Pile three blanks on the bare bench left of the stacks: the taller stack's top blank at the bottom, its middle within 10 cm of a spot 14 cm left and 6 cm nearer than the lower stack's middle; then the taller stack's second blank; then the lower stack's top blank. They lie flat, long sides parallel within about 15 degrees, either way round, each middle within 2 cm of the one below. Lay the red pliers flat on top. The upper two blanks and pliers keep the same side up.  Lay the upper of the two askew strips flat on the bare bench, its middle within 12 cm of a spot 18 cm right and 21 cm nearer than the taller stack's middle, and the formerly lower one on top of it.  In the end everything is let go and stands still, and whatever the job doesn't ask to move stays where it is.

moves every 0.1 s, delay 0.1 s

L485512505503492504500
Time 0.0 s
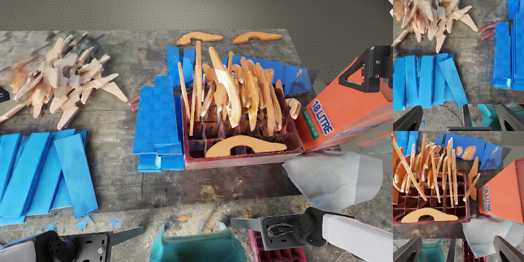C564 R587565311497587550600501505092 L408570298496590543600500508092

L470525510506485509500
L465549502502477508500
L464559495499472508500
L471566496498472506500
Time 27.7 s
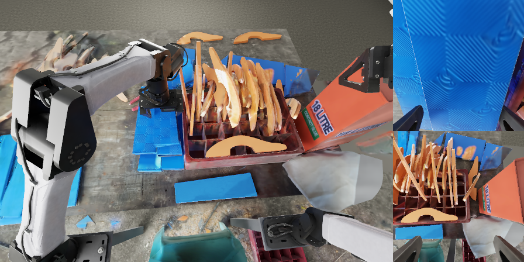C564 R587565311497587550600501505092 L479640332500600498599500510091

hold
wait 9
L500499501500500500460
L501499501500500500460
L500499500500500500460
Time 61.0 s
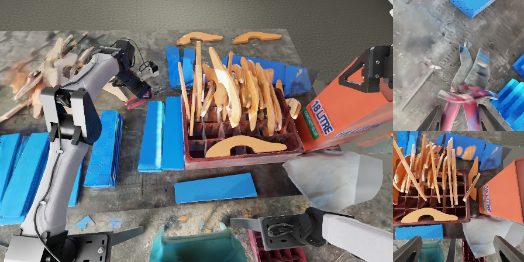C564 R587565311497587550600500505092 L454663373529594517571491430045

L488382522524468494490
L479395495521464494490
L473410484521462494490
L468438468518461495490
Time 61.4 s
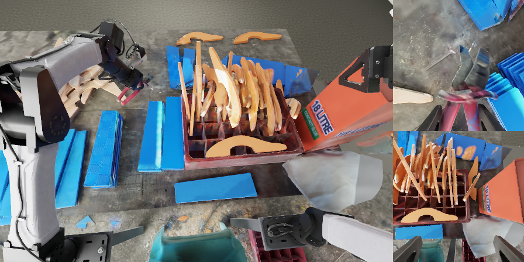C564 R587565311497587550600500505092 L448640363519593531590495458045

L465459461516461496490
L464473459515463496490
L464477461516466497490
L468477467518473497490
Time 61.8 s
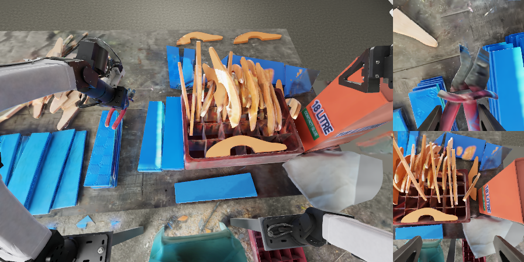C564 R587565311497587550600500505092 L439639339508595532599496486045

L468478471519478498490
L470482479519485499490
L473487486519489499490
L477493497517492499490
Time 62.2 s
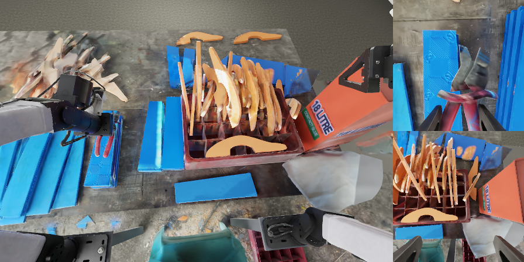C564 R587565311497587550600500505092 L431642317502594533600496505045

L480498505516493500490
L486499516514495500490
L491499521513496500490
L494497524511497500490
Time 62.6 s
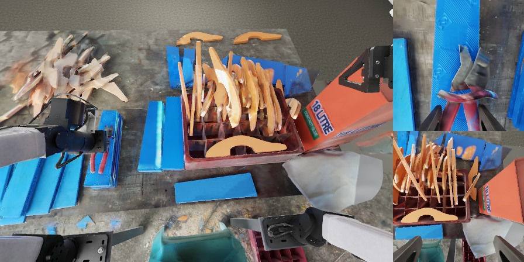C564 R587565311497587550600500505092 L426649307500594533599496510045

L494501520508497500490
L494500518507497500490
L494497518508497500490
L494492521509498500490
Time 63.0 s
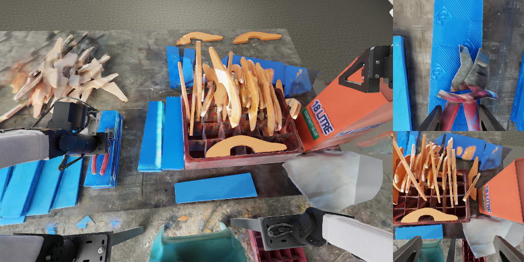C564 R587565311497587550600500505092 L426652306500595533599496510045

L494490524510498500490
L494490524509498500490
L494490523509498500490
L495490521508498500490
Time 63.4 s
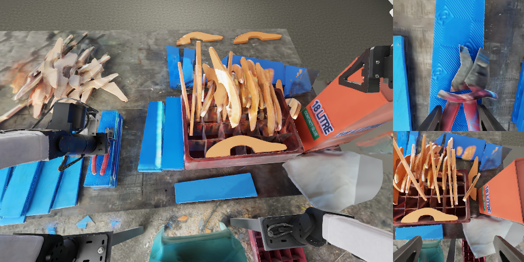C564 R587565311497587550600500505092 L426652307500594534599496511045

L498491519507499500490
L499492516506500500490
L500493512504500500490
L500495508
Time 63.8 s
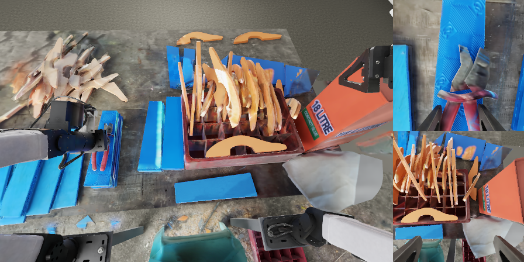C564 R587565311497587550600500505092 L425650311500592539599496511045

L500497504
hold
hold
hold
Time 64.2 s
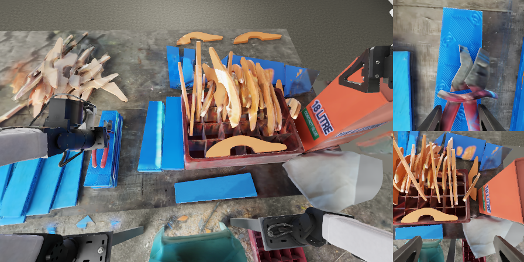C564 R587565311497587550600500505092 L425649312500591541599495511045

L500502501501500500490
L500504504502500500490
L500506503
L500508500
L500508497500500500490
L500509495
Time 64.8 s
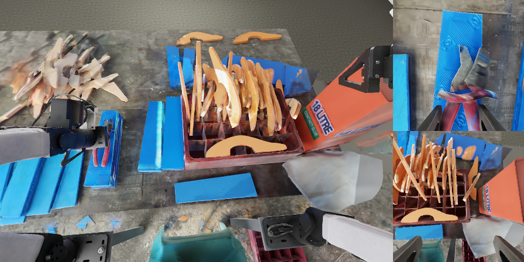C564 R587565311497587550600500505092 L425650314500591542599495511045

L500510492498500500490
L500509491
L500508491497500500526
L500508490497500500526
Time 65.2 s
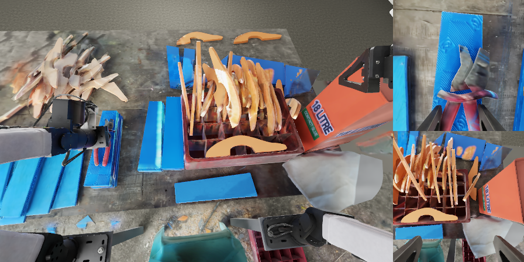C564 R587565311497587550600500505092 L425651315500590543599495511046

L500508490497500500523
L500509489497500500500
L500490487496500500500
L499471484496500500500
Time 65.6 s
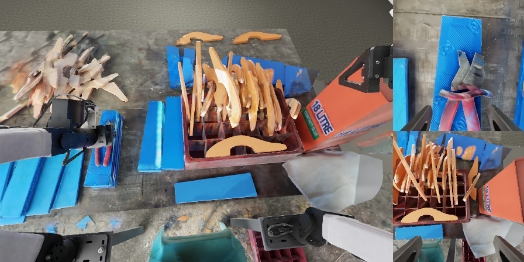C564 R587565311497587550600500505092 L425651315500590544599495511069

L499448479496500500500
L499431478
L500450480496500500500
L500480478492500500500
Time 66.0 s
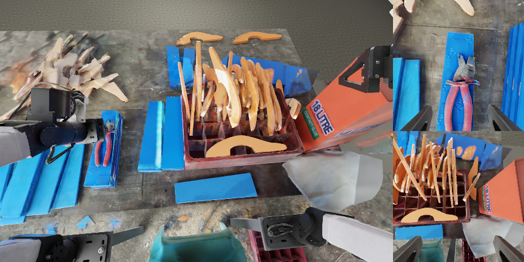C564 R587565311497587550600500505092 L425631315500587549599494511069

L500505476489500500500
L500510479490500500500
L500506485493500500500
L501505488494500500500
